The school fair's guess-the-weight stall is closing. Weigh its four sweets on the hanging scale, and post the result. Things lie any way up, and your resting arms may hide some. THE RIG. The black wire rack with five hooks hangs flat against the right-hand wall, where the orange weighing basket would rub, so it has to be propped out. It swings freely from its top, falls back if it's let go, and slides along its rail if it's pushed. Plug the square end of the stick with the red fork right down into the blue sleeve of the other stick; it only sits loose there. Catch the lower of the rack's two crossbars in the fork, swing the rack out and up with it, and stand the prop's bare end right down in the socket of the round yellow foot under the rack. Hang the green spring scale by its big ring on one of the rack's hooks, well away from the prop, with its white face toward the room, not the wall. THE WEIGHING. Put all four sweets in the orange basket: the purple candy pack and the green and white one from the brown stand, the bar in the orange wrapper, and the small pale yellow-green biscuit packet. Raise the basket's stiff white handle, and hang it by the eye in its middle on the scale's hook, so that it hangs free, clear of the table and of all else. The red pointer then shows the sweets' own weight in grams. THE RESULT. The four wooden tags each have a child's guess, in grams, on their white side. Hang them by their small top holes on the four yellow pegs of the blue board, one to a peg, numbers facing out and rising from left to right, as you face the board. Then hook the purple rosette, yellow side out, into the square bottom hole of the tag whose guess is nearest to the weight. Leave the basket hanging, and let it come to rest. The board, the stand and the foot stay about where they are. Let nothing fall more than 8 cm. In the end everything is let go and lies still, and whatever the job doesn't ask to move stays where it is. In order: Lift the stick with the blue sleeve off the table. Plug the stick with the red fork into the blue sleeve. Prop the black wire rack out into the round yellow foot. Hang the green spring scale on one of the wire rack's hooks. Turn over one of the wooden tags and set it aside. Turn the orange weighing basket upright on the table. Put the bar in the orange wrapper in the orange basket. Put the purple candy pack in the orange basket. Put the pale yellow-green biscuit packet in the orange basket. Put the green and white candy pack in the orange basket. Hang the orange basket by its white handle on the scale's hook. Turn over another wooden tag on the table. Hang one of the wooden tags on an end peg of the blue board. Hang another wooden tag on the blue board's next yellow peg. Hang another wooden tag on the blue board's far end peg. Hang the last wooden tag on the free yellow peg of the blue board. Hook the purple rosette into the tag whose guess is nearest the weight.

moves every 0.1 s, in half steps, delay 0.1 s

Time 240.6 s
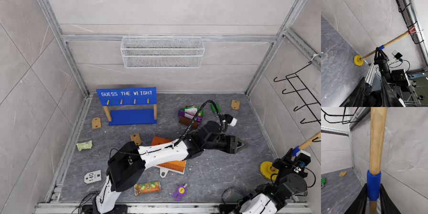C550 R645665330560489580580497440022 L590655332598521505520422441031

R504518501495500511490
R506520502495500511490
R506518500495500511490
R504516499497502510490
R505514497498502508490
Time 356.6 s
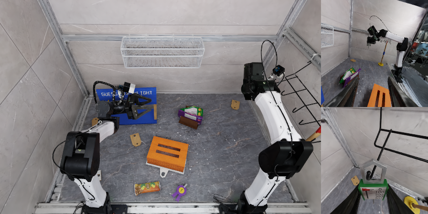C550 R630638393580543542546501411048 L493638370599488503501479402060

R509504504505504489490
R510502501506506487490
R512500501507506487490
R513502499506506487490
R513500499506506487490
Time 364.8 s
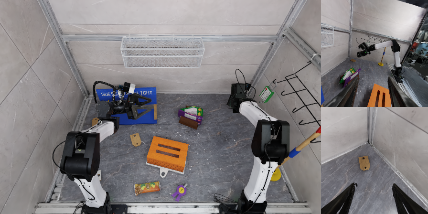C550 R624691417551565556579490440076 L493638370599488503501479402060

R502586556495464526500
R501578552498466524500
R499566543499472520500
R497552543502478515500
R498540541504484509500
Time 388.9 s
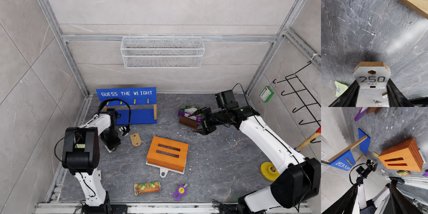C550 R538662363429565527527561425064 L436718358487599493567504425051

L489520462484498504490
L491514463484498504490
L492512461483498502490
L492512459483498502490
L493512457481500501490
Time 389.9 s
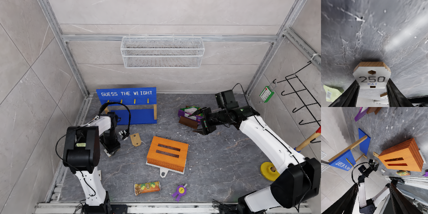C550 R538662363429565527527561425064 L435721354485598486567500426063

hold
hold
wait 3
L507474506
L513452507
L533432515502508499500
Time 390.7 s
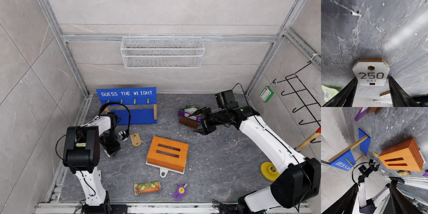C550 R538662363429565527527561425064 L435720352485598484567498426063

L551416526507512496500
L555422525507514496500
L568440516506518493465
L578456508504522493465
L593462508504528491481
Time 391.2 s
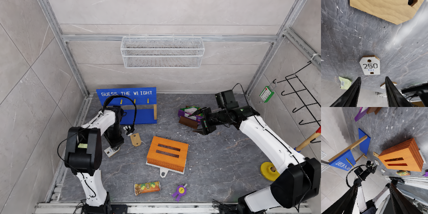C550 R538662363429565527527561425064 L444710356484598488558500418029

L572468511506520491500
L571466513507520489500
L576464512507522489500
L590458513507528487500
L602456513506532487500
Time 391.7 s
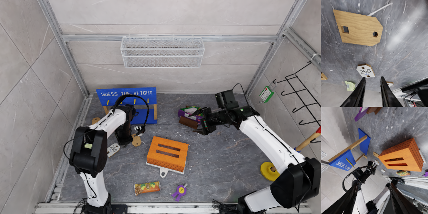C550 R538662363429565527527561425064 L458706357485599493543500410029

L601456510504532486500
L597460507501532488500
L595466500499532487500
L597470495497532489500
L596470490497534489500
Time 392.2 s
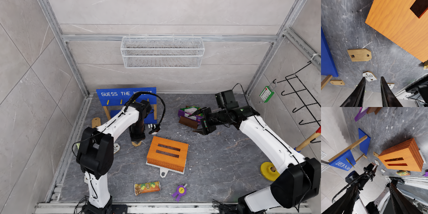C550 R538662363429565527527561425064 L475698359489599499523501403029

L596468488497534489500
L596466482497534489500
L595466478497534489500
L569478483496524491500
R526500505498502499500 L568478479496524493500
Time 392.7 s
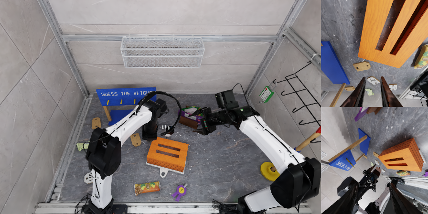C550 R538662363429565527527561425064 L492691356494600502501502400029

R551498509494502500500 L571478473496524493500
R572498511492502500500 L587470469496530491500
R549504501490498499500 L571478473496524491500
R536518491485494500500 L568482468494524490500
R526526486483492502500 L561490466494522492500
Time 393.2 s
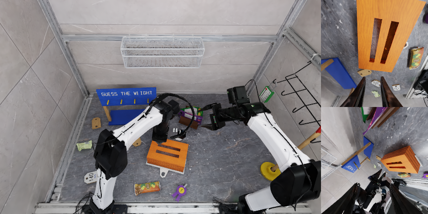C550 R548658367431565532523562425064 L503687352496600502485501401029

R532526490483494502500 L564490467496522491500
R533520494485496502500 L564490467496522491500
R515518490487494503500 L549492478496516491500
R504518486489492503500 L534504490498510493500
R495518486489492503500 L524516494498506493500
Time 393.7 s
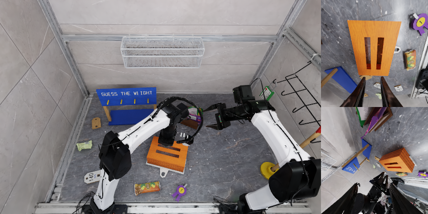C550 R554659367431566530523559423064 L510686347498600501474500403029

R495518488491494502500 L519524497498504493500
R496518491491494502500 L518528496497502495500
R496518491491496502500 L521524499498502493500
R498516491491496502500 L525518500500502492500
R500512494494498500500 L523520500500502492500
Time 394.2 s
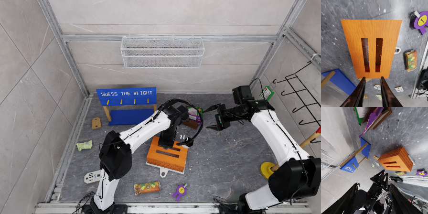C550 R553660367430566527524558422064 L510690347497600500474499403029

R500508494 L521520499498502491500
R501506496 L521514499498502491500
R501504498 L521506499500502492500
R501504498 L519502499500502492500
L518502496500502494500
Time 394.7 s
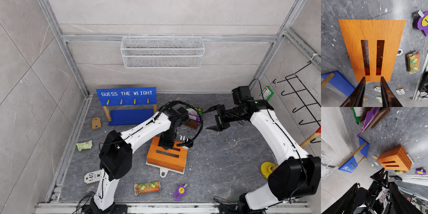C550 R553661366429566526524557421064 L510692347497600500474499403029

L518502496498502493500
L518500496498502493500
L515500498500502494500
L513500497
L509500498
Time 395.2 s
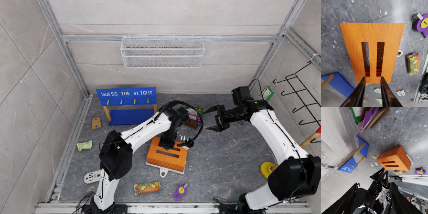C550 R553662366430566525524556421064 L512692347500600500473500404029

L504500499
hold
hold
hold
L500522500
L500540500
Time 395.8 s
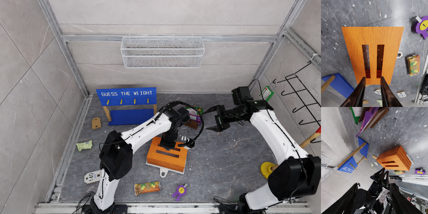C550 R553662366430566525524556421064 L513693346501600500473500404029

L500538500
L503534503
L508530508
L507530506
L505528503
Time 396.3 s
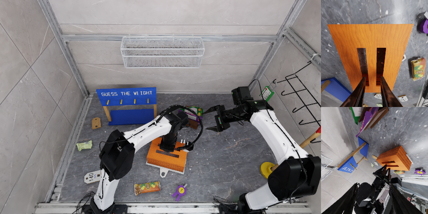C550 R553662366430566525524556421064 L512700346500600499473499404029

L505526503
L501528502
L501528502
L501528502
L501528502
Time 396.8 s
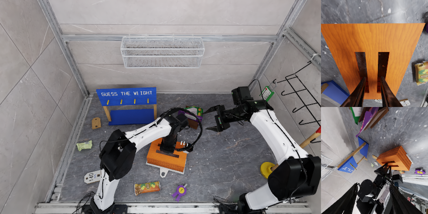C550 R553662366430566525524556421064 L513703346501600500473500404029

L500522500
L500516500
L500510500
L500510500
L498510499
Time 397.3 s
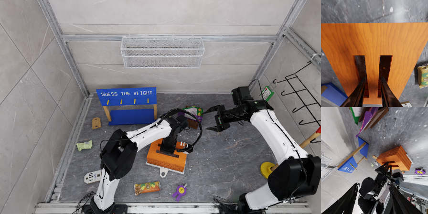C550 R553662366430566525524556421064 L513705347501600501473501404029

L498508499
L498508499
L498506499
hold
hold
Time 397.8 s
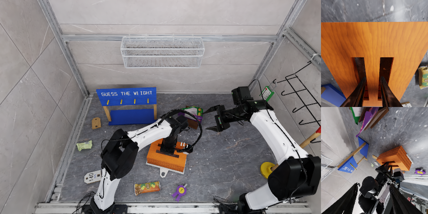C550 R553662366430566525524556421064 L513706347500600500473500404029

L498500499500500500471
L498500499500500500471
L500498500500500500482
L500500500500500500482
L500500500500500500482
hold
L498488499
L498476499
L498458499
L499440502
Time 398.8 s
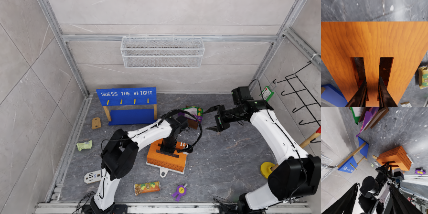C550 R553662366430566525524556421064 L512706346500600499473499404020

L501424504
L501416504
L498436499
L494456498
L495472497
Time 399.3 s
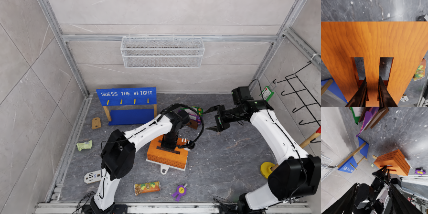C550 R553662366430566525524556421064 L513697347500600499473499404020

L498474499
L501474502
L503474505
L503476505
L501480502
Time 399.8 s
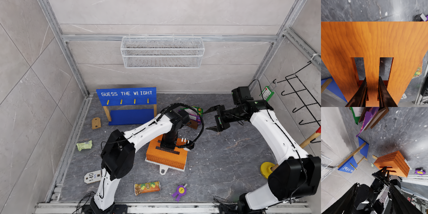C550 R553662366430566526524556421064 L513696347499600499473499404020

L499486502
L499488502
L501488502
L502488501
L502490501
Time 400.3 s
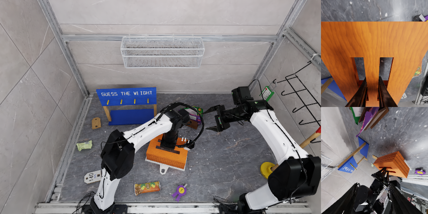C550 R553662366430566526524556421064 L513695347500600499473499404020

L500494500
hold
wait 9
L505498505502496492490
L510492511507494483490
L517480515512492470490
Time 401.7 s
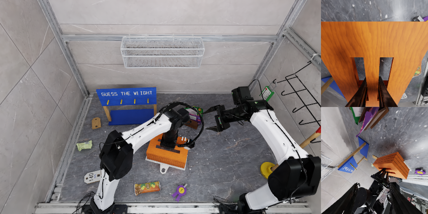C550 R553662366430566526524556421064 L513694347502600501473501404020

L521468522518490461490
L528458528522490454490
L534454534526490449490
L538452535526492447490
L540450535527492445490
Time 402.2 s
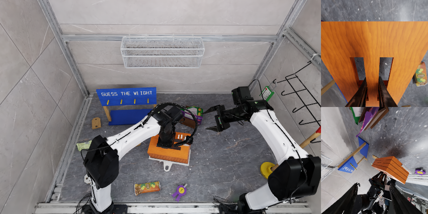C550 R553662366430566526524556421064 L514687348525596512479518404020

L540442535529494444490
L540434535530494442490
L539426533532496442490
L537418533534498441490
L534414530534500441490
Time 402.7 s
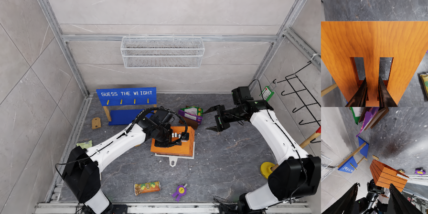C550 R553662366430566526524556421064 L516679350549583526489536407020

L528408526537500439490
L525402521539502440490
L522398518541504440490
R485476496503492505471 L520392511543506439490
R469452494506486508471 L514388508543506439490
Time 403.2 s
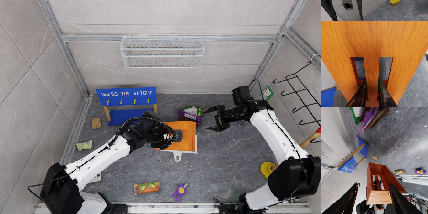C550 R553662366430566526524556421051 L516669349569562538500552415020

R456426488509478513484 L512394503542506443490
R444412483510472515500 L510394503540506449490
R442420476508470517500 L508400502539506453490
R444432471504468518500 L505404497539508454490
R445436467502468517500 L500408492538508456490
